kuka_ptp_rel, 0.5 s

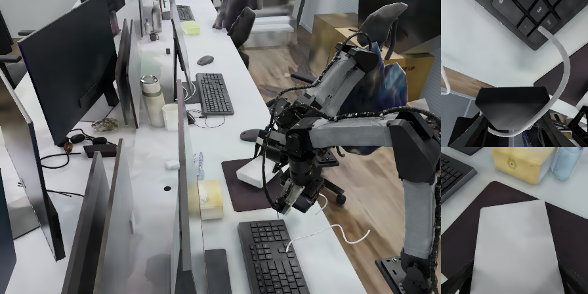R joints 17 58 10 5 -14 -8, 241 -194 53, 61 44 -65, 54 -84 -6, 87. L joints -47 106 83 -68 18 -83, 193 32 105, -25 -19 -95, 60 -80 0, 60. Camera 541 742 801, -13 -81 -57, -99 15 0

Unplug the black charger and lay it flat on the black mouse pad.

R: PTP_REL {A1 -19.87, A2 14.40, A3 9.66, A4 -6.30, A5 -17.62, A6 -19.54}
R: GRIP(45.9)
L: PTP_REL {A1 -1.54, A2 5.88, A3 6.37, A4 -0.02, A5 0.23, A6 -2.22}
L: GRIP(18.0)
